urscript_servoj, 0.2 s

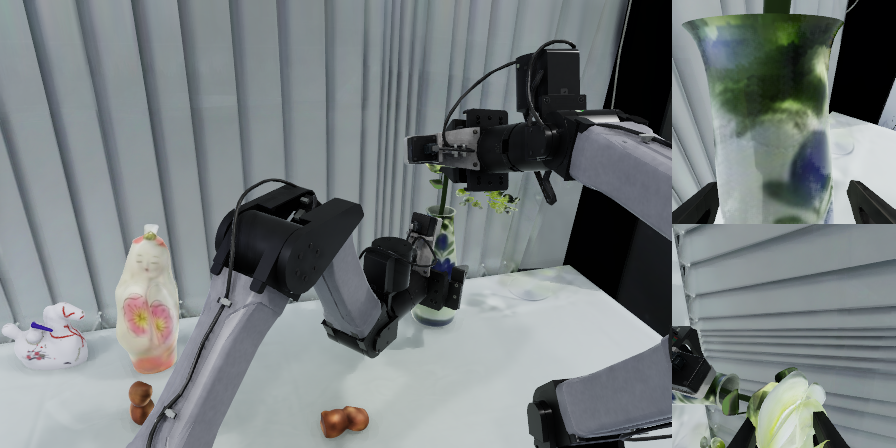R joints -8 52 55 -23 -21 -89, 324 -207 323, 91 25 -33, 36 -7 93, 33. L joints -51 135 72 61 -1 -1, 387 -245 110, 63 -77 -4, -77 -63 0, 92. Camera -334 133 560, 87 -24 -43, -27 -96 0
servoj([-0.1354, 0.9133, 0.9618, -0.4083, -0.3715, -1.5545]) # right
rq_move(163) # right
servoj([-0.8895, 2.3482, 1.2528, 1.0719, -0.0156, -0.0124]) # left
rq_move(1) # left

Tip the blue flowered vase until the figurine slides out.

servoj([-0.1201, 0.9051, 0.8531, -0.2722, -0.3569, -1.5512]) # right
rq_move(255) # right
servoj([-0.8889, 2.3972, 1.2540, 1.0665, -0.0149, -0.0107]) # left
rq_move(0) # left
